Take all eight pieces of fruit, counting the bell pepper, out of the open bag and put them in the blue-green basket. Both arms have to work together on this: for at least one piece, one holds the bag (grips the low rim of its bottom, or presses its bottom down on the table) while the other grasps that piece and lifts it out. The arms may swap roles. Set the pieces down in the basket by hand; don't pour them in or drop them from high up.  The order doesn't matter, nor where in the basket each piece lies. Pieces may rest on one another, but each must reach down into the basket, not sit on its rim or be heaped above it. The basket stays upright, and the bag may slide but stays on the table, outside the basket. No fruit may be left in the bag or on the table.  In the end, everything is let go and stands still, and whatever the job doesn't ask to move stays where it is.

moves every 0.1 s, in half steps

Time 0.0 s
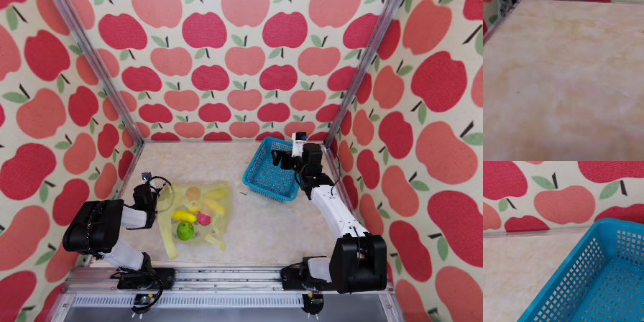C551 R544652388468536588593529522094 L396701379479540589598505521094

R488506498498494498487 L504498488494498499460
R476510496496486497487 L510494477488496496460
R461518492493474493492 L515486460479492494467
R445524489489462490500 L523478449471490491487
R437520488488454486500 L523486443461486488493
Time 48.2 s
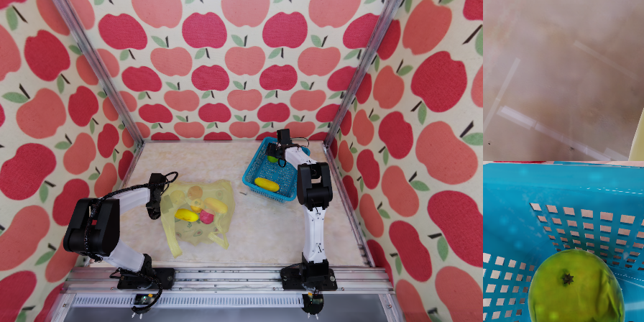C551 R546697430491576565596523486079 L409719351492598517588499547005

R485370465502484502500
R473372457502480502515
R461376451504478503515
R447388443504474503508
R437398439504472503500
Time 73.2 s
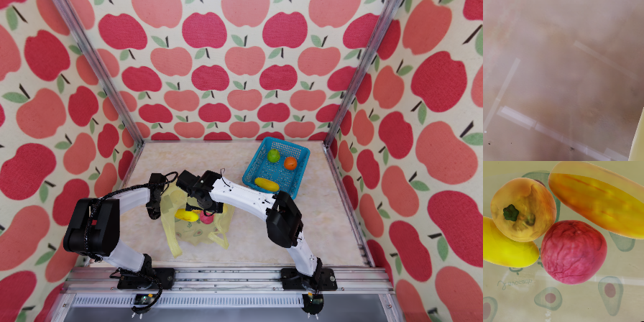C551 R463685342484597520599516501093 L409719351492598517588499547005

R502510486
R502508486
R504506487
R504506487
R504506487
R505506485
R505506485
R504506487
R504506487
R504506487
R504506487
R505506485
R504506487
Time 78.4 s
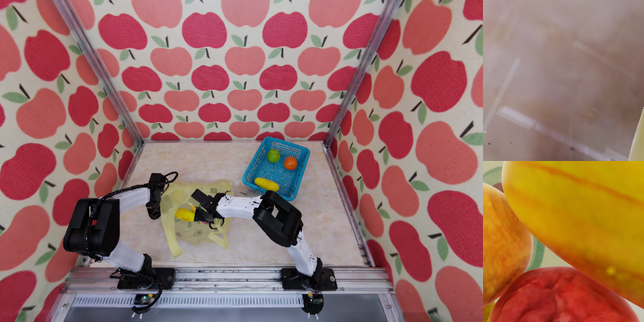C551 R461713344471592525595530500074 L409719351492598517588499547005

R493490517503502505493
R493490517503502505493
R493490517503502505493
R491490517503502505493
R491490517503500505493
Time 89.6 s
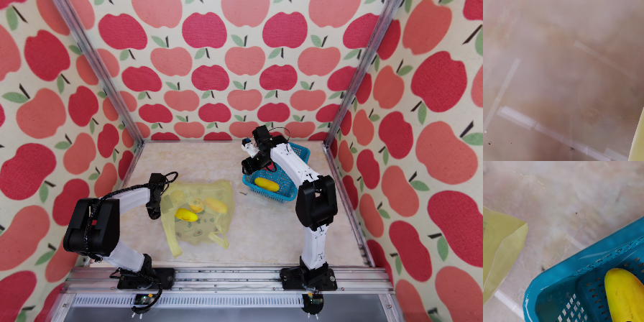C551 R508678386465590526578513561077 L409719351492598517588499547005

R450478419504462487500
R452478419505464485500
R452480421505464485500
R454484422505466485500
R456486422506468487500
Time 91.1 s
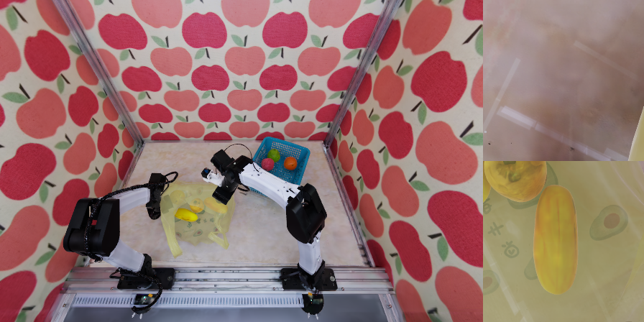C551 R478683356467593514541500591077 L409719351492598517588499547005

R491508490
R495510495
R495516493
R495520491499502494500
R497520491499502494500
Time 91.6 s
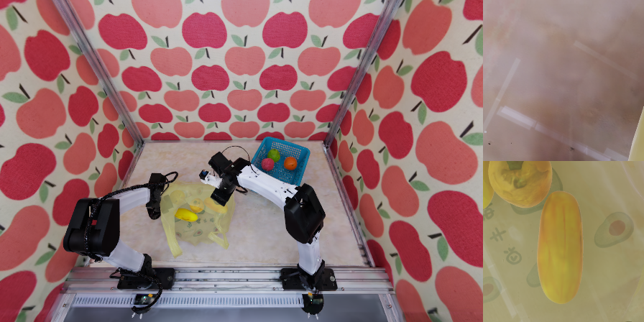C551 R476685356467593515540499592077 L409719351492598517588499547005

R497520493499504494500
R499514494
R501510494
R503506492
R505504493
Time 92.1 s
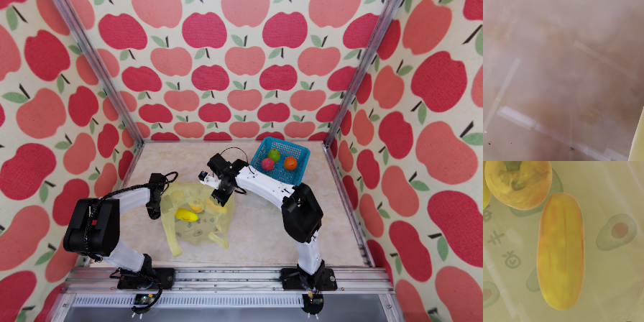C551 R475687356467593515540499592077 L409719351492598517588499547005

R505504493
R505504493
R505504493
R505502493
R505502493
R505502493
R505502493
R505502493
R503502492
R503502492
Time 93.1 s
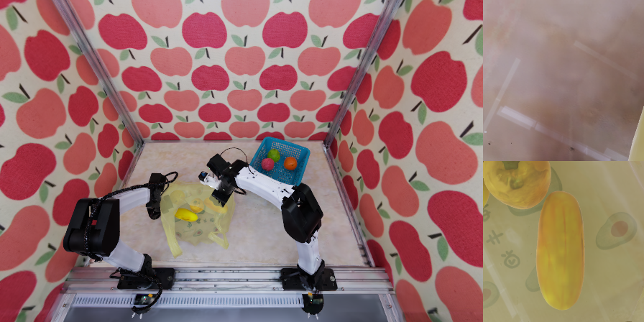C551 R475687355468594515541499591077 L409719351492598517588499547005

R505502493
R505502495
R505502495
R505500497
R505500497
R505500497
R505500495
R505500497
R505500497
R505500495
R505500495
R505500495
R501510496
R496522499
R488540502
R481554507500498500500
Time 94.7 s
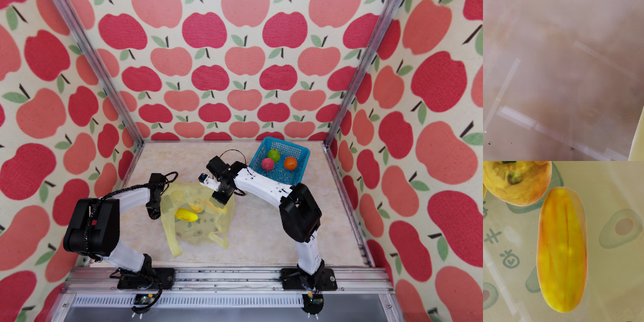C551 R475689355470594515541499591077 L409719351492598517588499547005

R474568510
R469572513
R467566517
R467558517505500505500
R475536514505500505500
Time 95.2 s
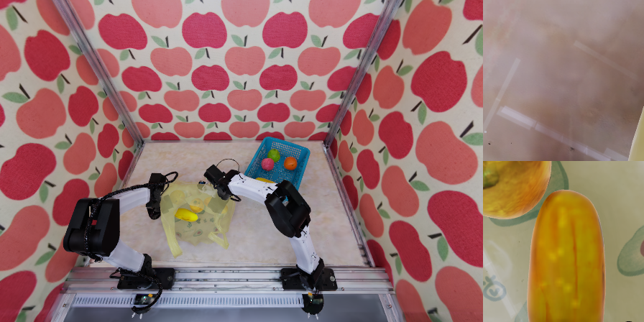C551 R471705356471595513540500591077 L409719351492598517588499547005

R478528513505500505500
R480524513
R482526511
R487528508
R489524506
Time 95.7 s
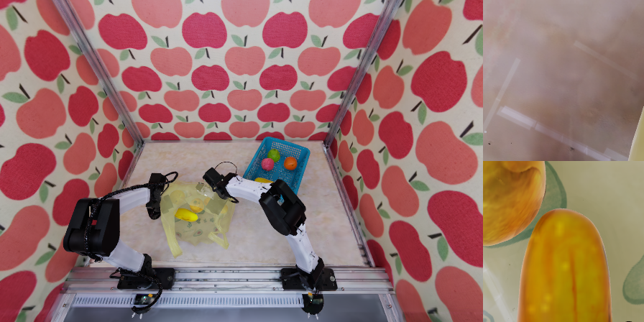C551 R468710358470594514540499592077 L409719351492598517588499547005

R489522504
R491518505
R491518503
R491520503
R491516503
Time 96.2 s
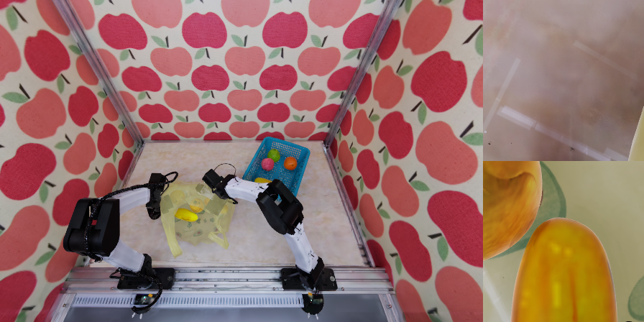C551 R467713358469594515540499592077 L409719351492598517588499547005

R494512501500500500495
R496508501500500500495
R498504502500500500493
R496504501500500500493
R498504502500500500493
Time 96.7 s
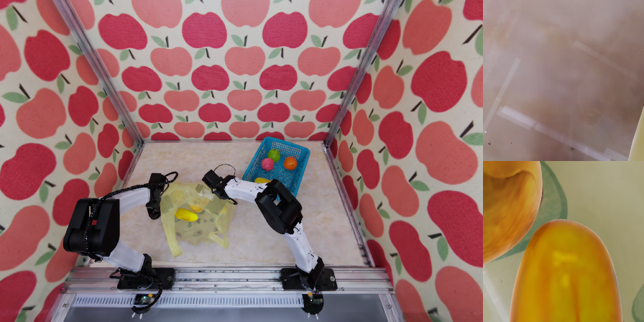C551 R467714358469594515540499592066 L409719351492598517588499547005

R496504501500500500493
R496502501500500500493
R496502501500500500493
R496502501500500500493
R496500501502500502493
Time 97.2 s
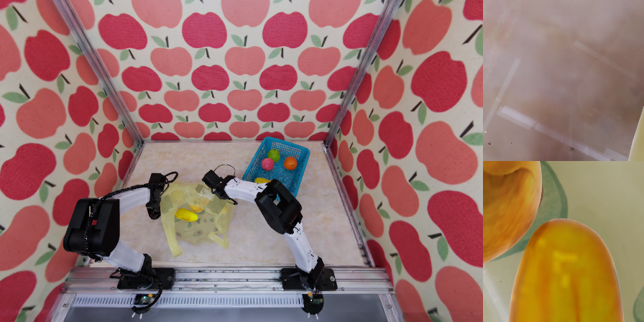C551 R467714358470594514540499592055 L409719351492598517588499547005

R496500501502500502493
R496500501502500502493
R498502502500500500493
R498502500500500500493
R498500500500500500493
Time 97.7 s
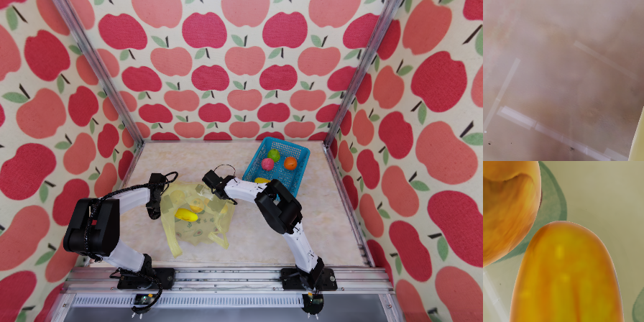C551 R467714359469594515540499592042 L409719351492598517588499547005

R500502500500500500493
R498502500500500500493
R498502500500500500493
R498500500500500500495
R500488500500500500495
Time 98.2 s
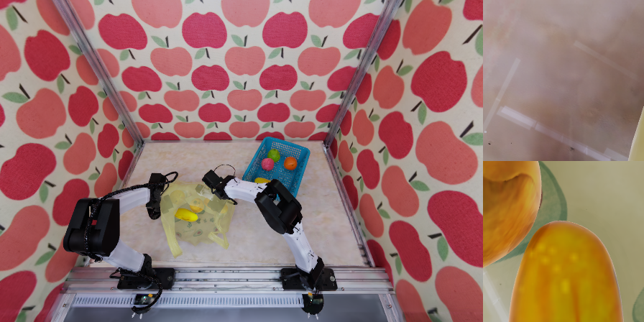C551 R467714359469594515540499592040 L409719351492598517588499547005

R502474500500500500506
R504452499
R507428497
R508400499502504502500
R510374504503506505500
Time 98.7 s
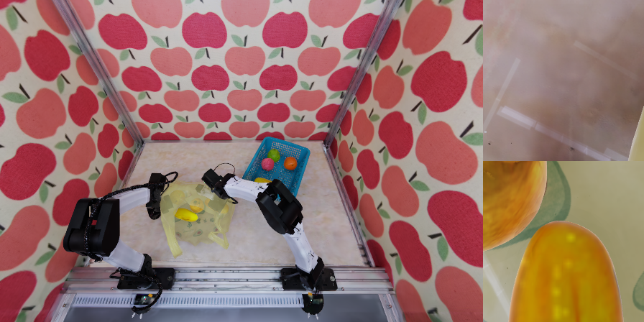C551 R468713357472595512540500591040 L409719351492598517588499547005

R517360509507514505500
R526360512507520505500
R544376513506526501500
R556388517506532499500
R571398526506538499500
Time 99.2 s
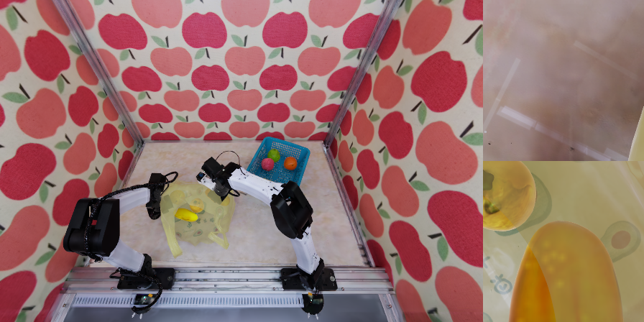C551 R472692359473594518551498586040 L409719351492598517588499547005

R578402531506542499500
R583408536508544499500
R585414538508544499500
R589424539508546499500
R589432539510548500500
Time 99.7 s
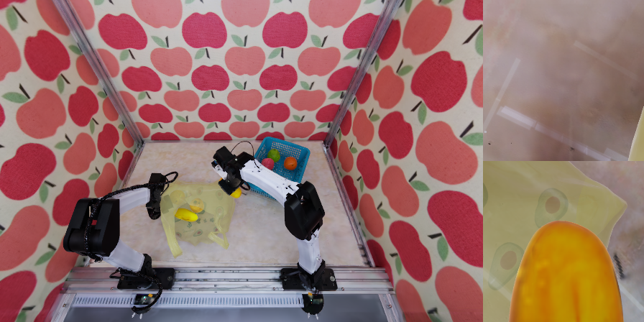C551 R486684365481595525570496572040 L409719351492598517588499547005

R591438541510550500500
R593442541511552498500
R595448542511552498500
R596450542511552496500
R595448542511552498500
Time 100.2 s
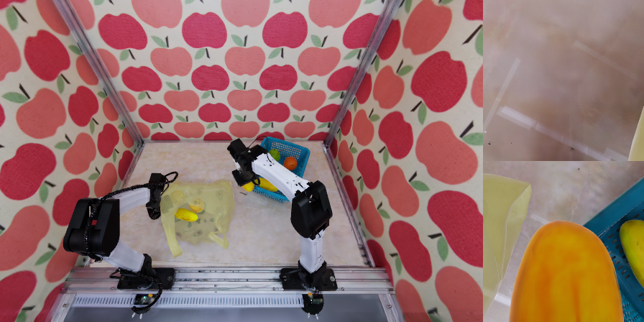C551 R504681374494595530589491544040 L409719351492598517588499547005

R595444542511554498500
R595444542513554496500
R595448540511552496500
R595460538509552493500
R597470538507552493500
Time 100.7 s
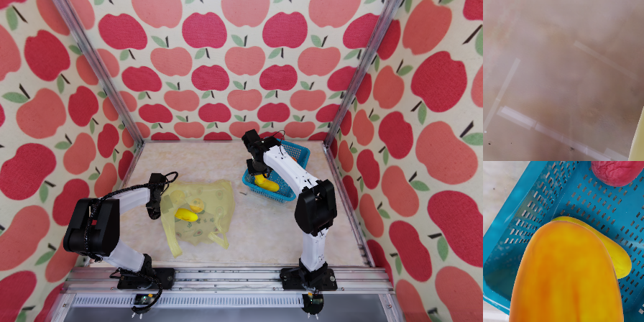C551 R520676381505594534598489516040 L409719351492598517588499547005

R595486538503550492500
R595500538502548490500
R592514535502546490500
R590520535502544490500
R582528534503542492500
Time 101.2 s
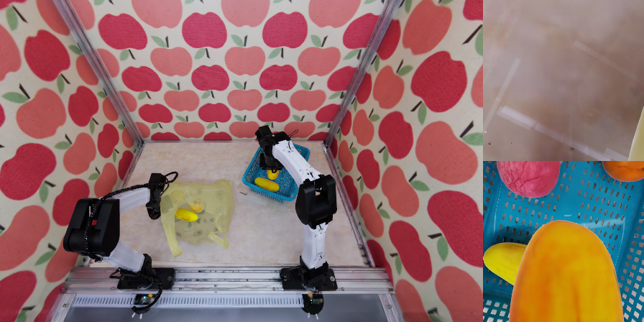C551 R537678388518594530598485487040 L409719351492598517588499547005

R577538535503540492500
R569548534505536493500
R564558529505532493500
R557570523503526492500
R551574523503520492500
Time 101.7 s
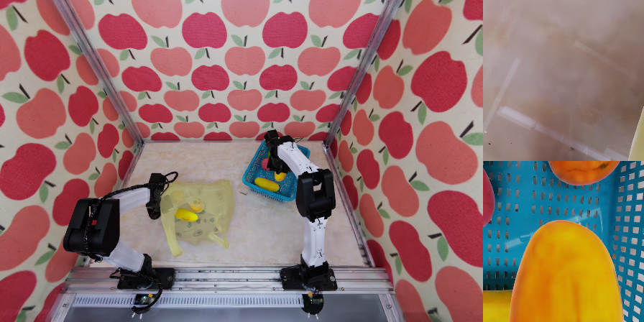C551 R549690392526594524593482467040 L409719351492598517588499547005

R543570523505514495500
R537564520507508495500
R527540519507506495500
R525532518507504495500
R523528520507502495500
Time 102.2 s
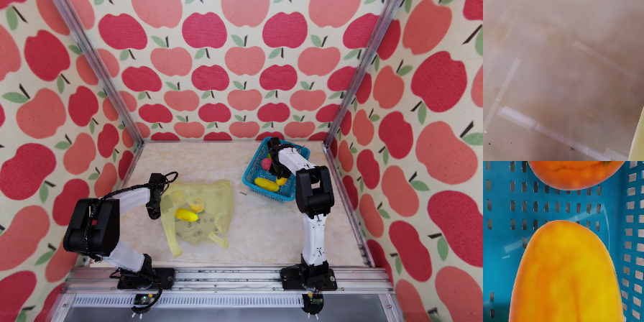C551 R553703394528593523591482462040 L409719351492598517588499547005

R526530512505502495500
R527530508501502494500
R523524508
R521518507
R521516506
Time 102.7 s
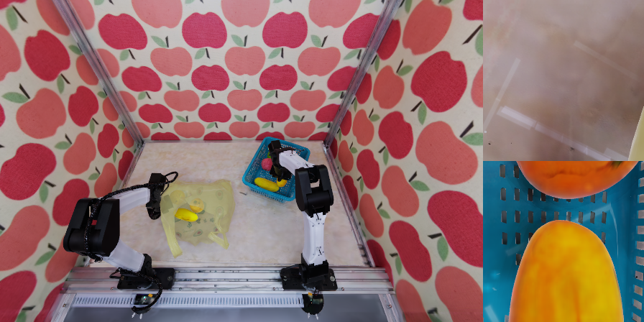C551 R554709396528593524590483461040 L409719351492598517588499547005

R522518504
R522520504
R522518502
R520512501499500494518
R518506499499500494518
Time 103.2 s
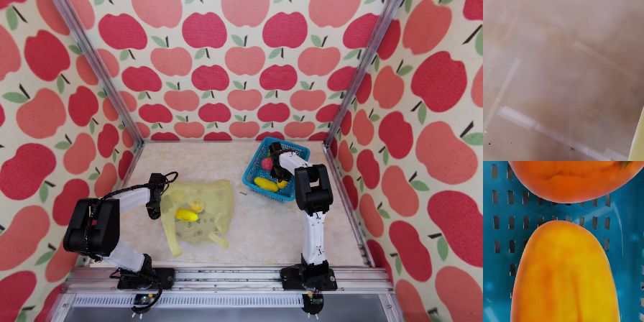C551 R555711396528593524590483461051 L409719351492598517588499547005

R516502499499500494511
R516500499
R517500497
R517500497499500494500
R517500497
R517500497
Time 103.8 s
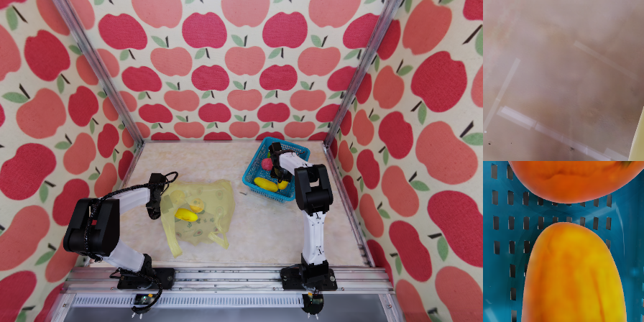C551 R555712396528593525590483461057 L409719351492598517588499547005

R516498499
R516498499
R516498499
R514498498
R514498498
R512498498
R512498498
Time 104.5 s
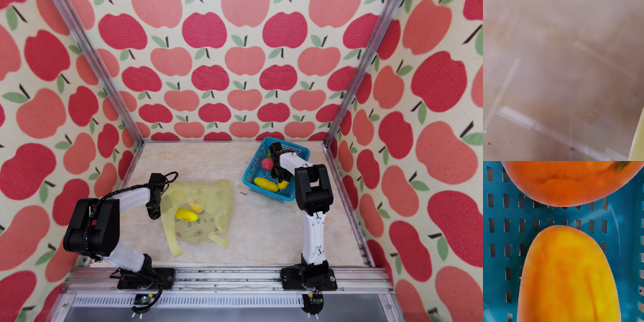C551 R556712396529593525590483461057 L409719351492598517588499547005

R511498498
R509498497
R509498497
R506498499
R504498499
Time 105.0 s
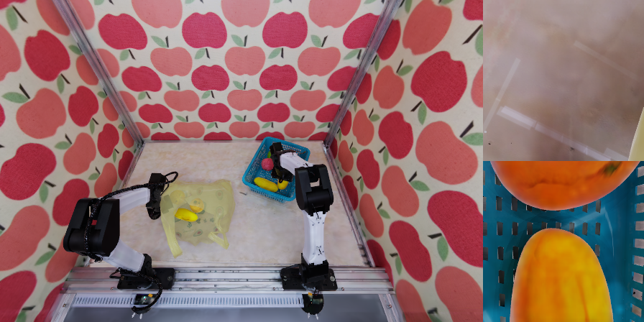C551 R557712396530592524590481461057 L409719351492598517588499547005

hold
hold
hold
R500486498 L500498500498500500524
R499472496 L500496500498500500524
R495450495 L502496502500500500514
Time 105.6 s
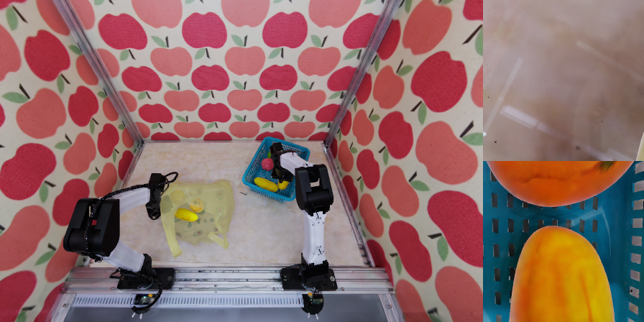C551 R558712395530592523590480461057 L408719351491598516588501547028

R492426497 L505494505
R488398502 L507484507
R486380502508500501500 L507476507
R480370497510496504500 L507454509
R473374490510492504500 L508432513505502495500
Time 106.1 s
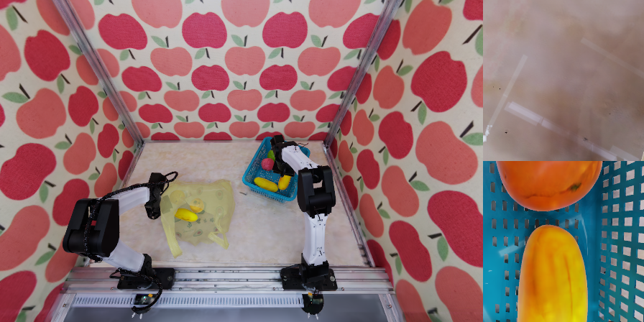C551 R557698396531592523590480461057 L408716350489598514588503547028

R460382481508486503500 L510410514505502495500
R449390477508482503500 L509402508503502494500
R437402474509478506538 L506404499503502496500
R430408470511476506538 L503406492500504498500
R420420469511474508520 L487412492504508501500
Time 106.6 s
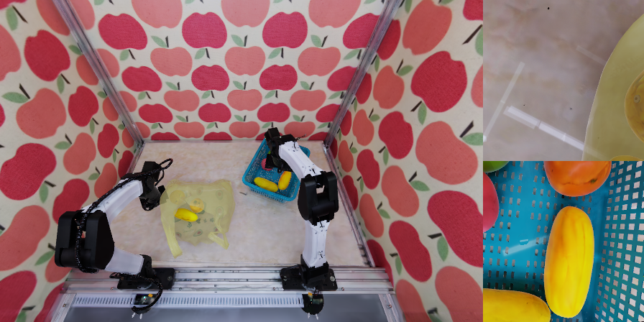C551 R548683392527592530594482471093 L408699353489598518588501547028

R414432470513472510500 L472414497508510503500
R408448471513472510500 L449428502511514506500
R406462468512470512500 L438440508515518507500
R404476468512470514500 L429458513519522507500
R401482472514468514500 L426466520523526508500
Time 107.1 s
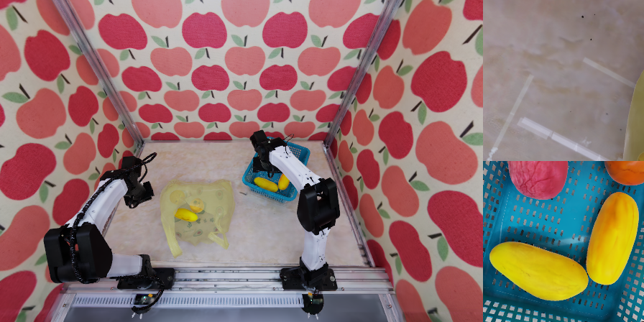C551 R532679385519591538598484488093 L394689352484596524589503545028

R401484476516468517500 L428472529527528506500
R396482479517466519500 L432480533527530506500
R396480481519466521500 L442486535528530505500
R394478481518464523500 L445486538528530505500
R392478480518464523500 L455484539526528504500
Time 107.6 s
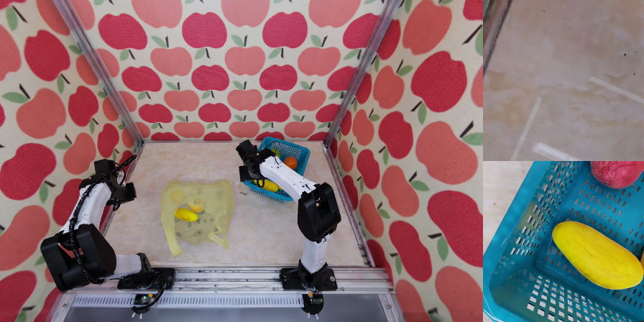C551 R515681379507589545599489508093 L378687353482592534593504538028

R392476480516464525500 L459484540524526502500
R390476480516464525500 L468488537520522501500
R390476480516462527500 L472490536518520499500
R390474478514462527500 L480486537518518499500
R388472478514462527500 L486482538518516499500
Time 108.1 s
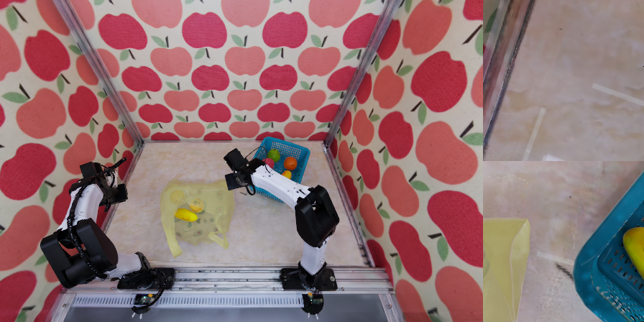C551 R498683374490587548596495529093 L371687353484591538595504532028

R386470477514462529500 L492480539518514501500
R385476473512462528500 L496478538518512501500
R385480471510464526500 L498476536518510501500
R385482473510464526500 L498476534516508499500
R385488473508464526500 L498478534516506499500
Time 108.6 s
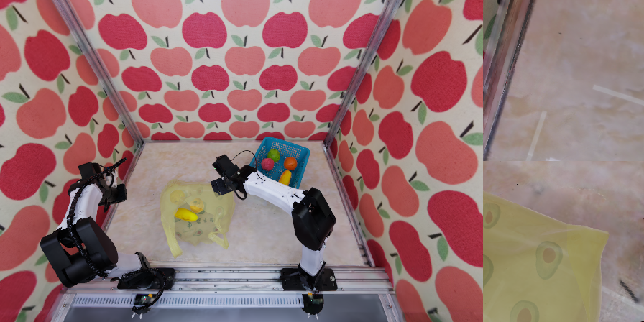C551 R482681368474583549589501546093 L370688354484591539596504529028

R385494473506466523500 L499478532516506499500
R383496471504466523500 L499478532516506499500
R381492470504466523500 L499478532516506499500
R377484474504468525500 L499478532516506499500
R374474479506470527500 L499478532516506499500
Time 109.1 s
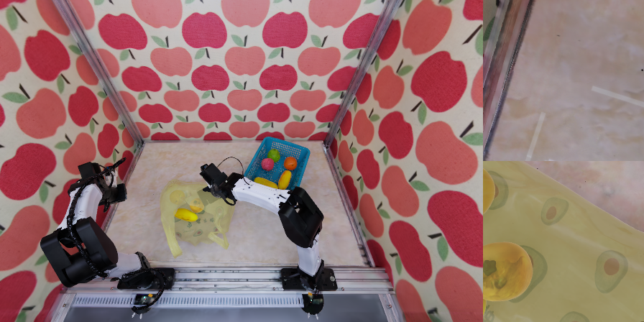C551 R465687362460582542578506562093 L371687355485590541596503529028

R373472483507472530500 L497480530514506500500
R375478482506472527500 L498484522510504500500
R381484485504476525500 L498490514506502501500
R390484488504478525500 L499496508
R414476492504484523500 L499496506
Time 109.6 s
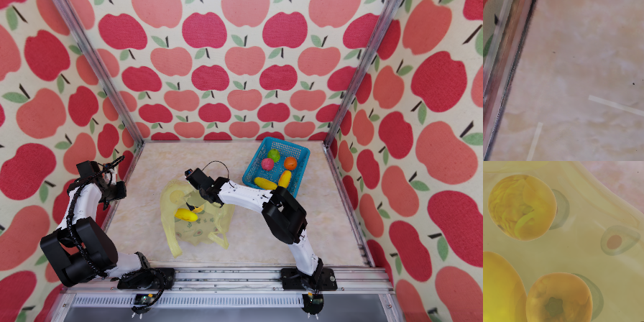C551 R449691359451579537570510571093 L370685357486588545596502527028

R424474494505486521500 L499498506
R429474499505488521500 L499498504
R427474498505488521500 L499496504
R440476496503490519500 L499498504
R444476497503490517500 L499498504
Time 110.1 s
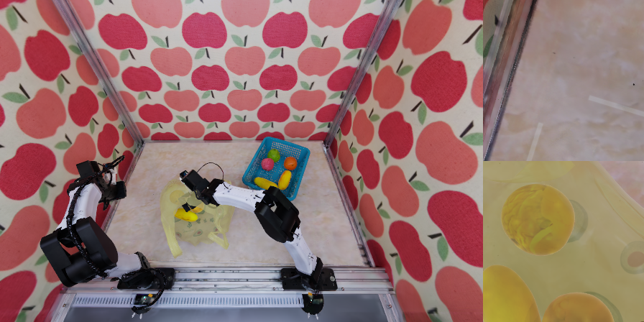C551 R443694359449578536568511573093 L370685358485588545596502527028

R446472497503492517500 L499498504
R443472499503492517500 L499498504
R446476497503492517500 L499498504
R448478498503492517500 L499498504
R450480498501492516500 L499498504
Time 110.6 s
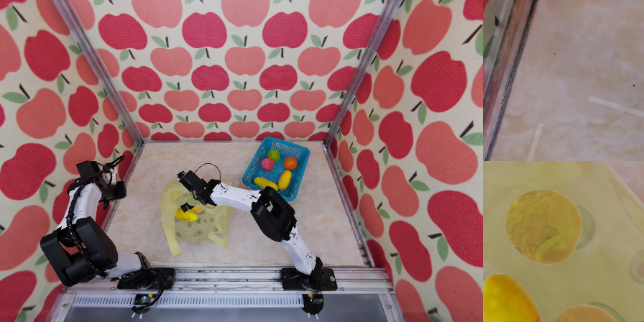C551 R440695360448578536567511573093 L370685358485588545596502527028

R452476498503494517500
R454470499503494517500
R458466495503494517500
R458464495503494517500
R460466496503494517500
R460466496503494517500
R460466496503494517500
R462466496501494516500
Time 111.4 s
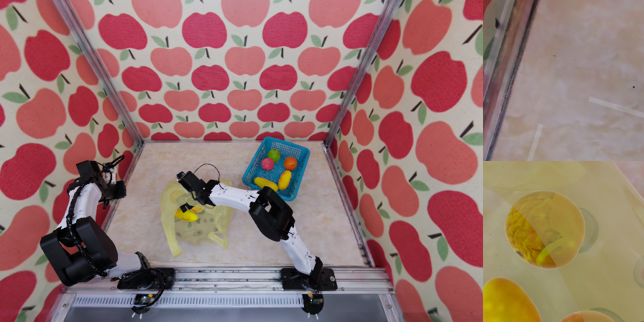C551 R439696360448578535567511573093 L370685358485588546596502527028

R462466496501494516500
R466470496502494514500
R472478497502494512500
R474480496500494510500
R474480496500496510500
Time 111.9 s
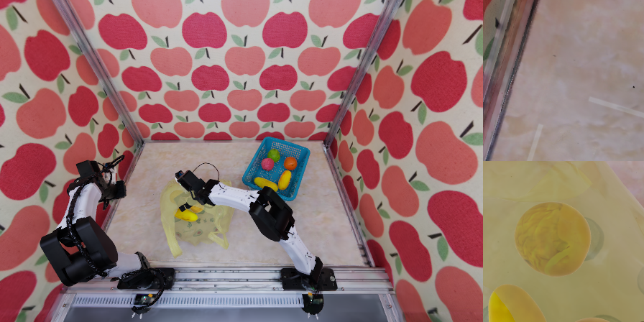C551 R437694360446576536566512574093 L370685358485588546596502527028

R476480496500496510500
R476482496500496510500
R476482496500496510500
R476482496500496510500
R476482496500496510500
R476482496500496510500
R478484496501496508500
R484488497501498506500
R492492499
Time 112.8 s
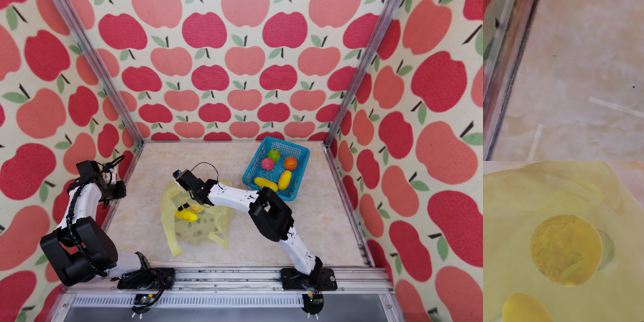C551 R435692360442574535564514575093 L370685358485588546596502527028

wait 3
R493508505
R486516510
R477532517
R472542522
R465550527
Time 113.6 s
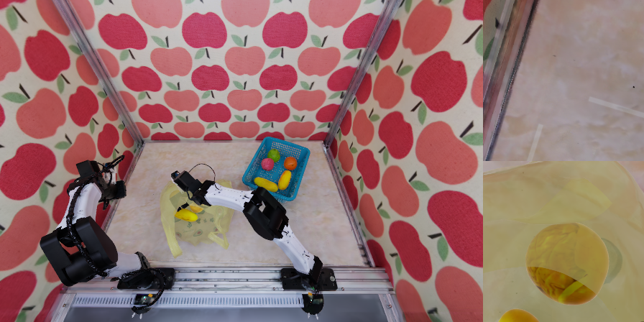C551 R431696361442574535564515575093 L370685358485588546596502527028

R461552528
R461548530
R465542527
R477526518
R483520516
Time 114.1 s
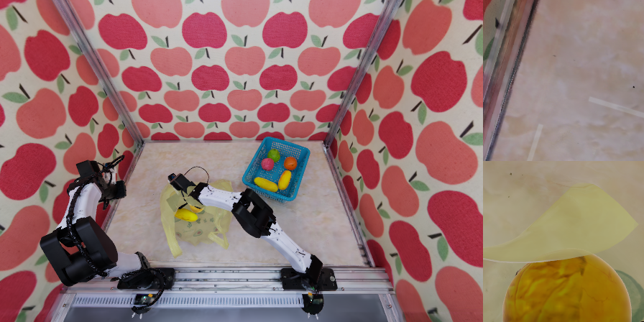C551 R424707366442574535564515575093 L370685358485588546596502527028

R486518514
R483518516
R488522512
R492522509
R495520507
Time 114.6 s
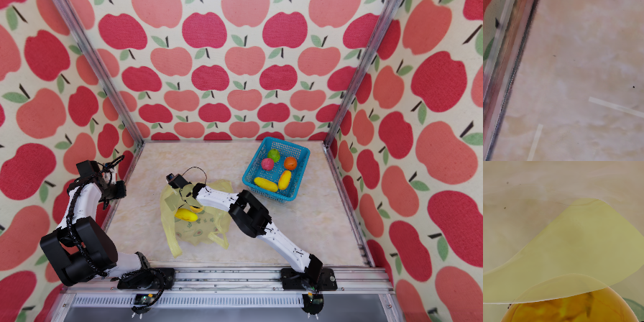C551 R420710369441572536564515575093 L370685358485588546596502527028

R497516508
R497516506
R499520504
R502520502
R506518501497502493495
